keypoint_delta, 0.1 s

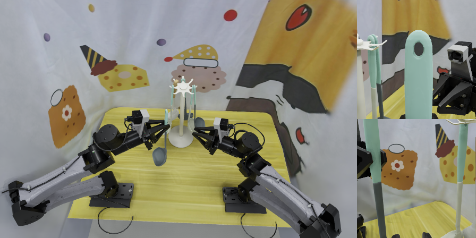R 76 612 331, -92 -10 38, 36 13 92, 21. L -41 548 325, 90 -8 43, 42 -10 -90, 19. Camera 926, 1 84 54, 100 -1 0

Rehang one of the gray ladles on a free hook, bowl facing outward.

R499534501526493563539487545 L498509504468511565467506536
